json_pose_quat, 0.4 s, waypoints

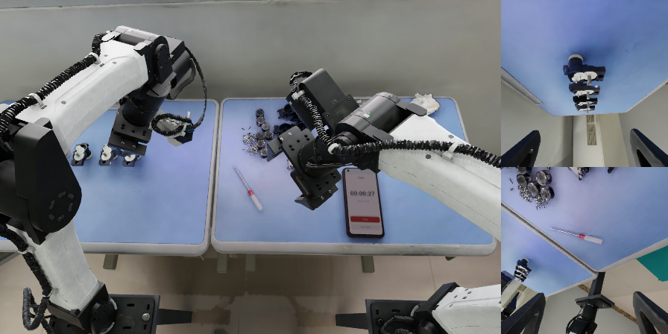R 239 -46 149, 6 42 -90, -76 -57 -32, 85. L 344 280 127, -2 55 -83, -100 2 4, 87. Camera 4 -7 711, 41 4 -91, 2 -100 -4
{"right": {"position": [0.239, -0.046, 0.149], "rotation": [0.210, -0.883, 0.415, 0.066], "gripper": 0.085}, "left": {"position": [0.344, 0.280, 0.127], "rotation": [0.193, -0.665, 0.688, 0.216], "gripper": 0.087}}

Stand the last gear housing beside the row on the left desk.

{"right": {"position": [0.239, -0.046, 0.150], "rotation": [0.210, -0.883, 0.414, 0.065], "gripper": 0.086}, "left": {"position": [0.343, 0.275, 0.142], "rotation": [0.197, -0.677, 0.683, 0.192], "gripper": 0.086}}
